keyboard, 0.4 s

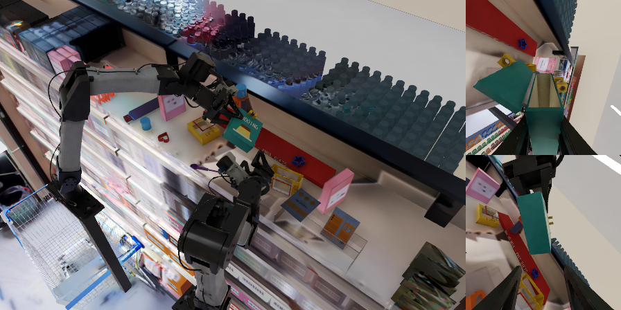R 57 808 686, 10 -3 99, 65 -76 -9, 64. L 10 767 809, 82 50 -28, 48 -87 -15, 36. Camera 1023, 0 75 66, 100 0 0

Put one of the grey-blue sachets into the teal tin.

R> d17 f14 s12 k7 e9 j12 x1 L> d18 f1 w2 i14 q6 l6 x36
